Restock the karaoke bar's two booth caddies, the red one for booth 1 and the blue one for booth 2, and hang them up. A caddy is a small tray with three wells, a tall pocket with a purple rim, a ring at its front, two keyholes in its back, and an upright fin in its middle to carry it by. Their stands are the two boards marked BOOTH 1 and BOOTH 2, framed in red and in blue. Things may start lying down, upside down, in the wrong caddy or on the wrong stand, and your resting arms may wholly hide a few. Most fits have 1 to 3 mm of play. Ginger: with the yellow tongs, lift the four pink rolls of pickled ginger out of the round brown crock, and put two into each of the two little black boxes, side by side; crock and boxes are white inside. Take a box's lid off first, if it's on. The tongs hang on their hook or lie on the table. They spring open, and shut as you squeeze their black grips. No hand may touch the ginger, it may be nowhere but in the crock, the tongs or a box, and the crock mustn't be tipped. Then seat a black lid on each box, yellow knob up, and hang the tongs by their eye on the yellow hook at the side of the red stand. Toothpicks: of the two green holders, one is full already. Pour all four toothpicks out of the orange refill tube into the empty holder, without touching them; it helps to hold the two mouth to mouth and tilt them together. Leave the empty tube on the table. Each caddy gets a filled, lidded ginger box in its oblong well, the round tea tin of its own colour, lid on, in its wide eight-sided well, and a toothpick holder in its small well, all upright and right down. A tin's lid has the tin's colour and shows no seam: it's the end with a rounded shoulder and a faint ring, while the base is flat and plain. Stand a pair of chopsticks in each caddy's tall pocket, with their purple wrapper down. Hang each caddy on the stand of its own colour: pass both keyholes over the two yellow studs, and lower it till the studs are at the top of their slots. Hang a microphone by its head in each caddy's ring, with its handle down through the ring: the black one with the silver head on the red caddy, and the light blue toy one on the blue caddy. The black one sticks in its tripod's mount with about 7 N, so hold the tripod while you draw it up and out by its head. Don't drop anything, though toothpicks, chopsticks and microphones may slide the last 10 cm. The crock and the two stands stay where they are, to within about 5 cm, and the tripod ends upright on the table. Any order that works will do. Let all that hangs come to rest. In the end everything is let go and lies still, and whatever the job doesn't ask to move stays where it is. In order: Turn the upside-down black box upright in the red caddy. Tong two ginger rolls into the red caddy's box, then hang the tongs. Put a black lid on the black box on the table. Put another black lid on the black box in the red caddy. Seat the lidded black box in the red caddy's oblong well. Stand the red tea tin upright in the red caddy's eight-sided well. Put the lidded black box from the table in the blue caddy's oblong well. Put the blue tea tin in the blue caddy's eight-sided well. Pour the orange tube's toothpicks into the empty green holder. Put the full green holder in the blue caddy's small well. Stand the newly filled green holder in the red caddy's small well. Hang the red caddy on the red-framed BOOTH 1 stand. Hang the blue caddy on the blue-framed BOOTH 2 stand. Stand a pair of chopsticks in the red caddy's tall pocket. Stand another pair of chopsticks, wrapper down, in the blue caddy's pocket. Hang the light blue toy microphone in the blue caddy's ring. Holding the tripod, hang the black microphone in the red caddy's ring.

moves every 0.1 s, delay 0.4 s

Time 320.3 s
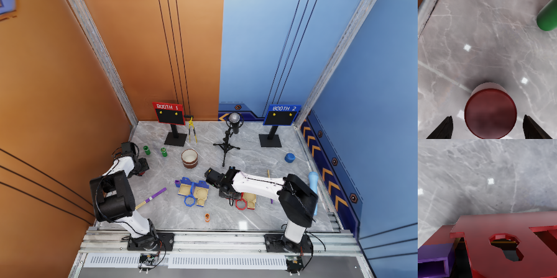C551 R528717333517595525598487483051 L402716367481593532587501549072

R497501499495499506500
R498501499495500506500
R500501498495500506500
R500500498496500505500
R499500498497500504500
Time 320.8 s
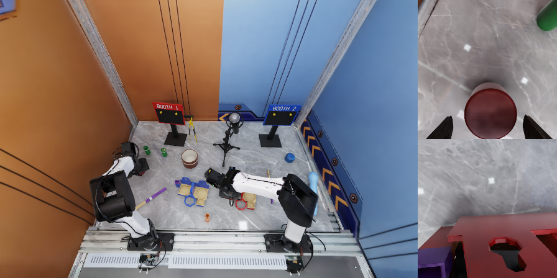C551 R529718333516596524598488483051 L402716367481593532587501549072

R498500499497500503500
R499500499497500503500
R498500499497500503500
R498500499498500503500
R498500498
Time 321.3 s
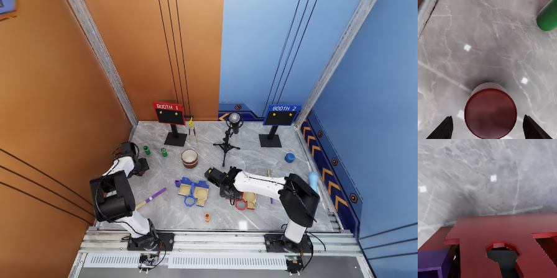C551 R529718333514597522598490483051 L402716367481593532587501549072

R499500498
R499500498
R499499498
hold
hold
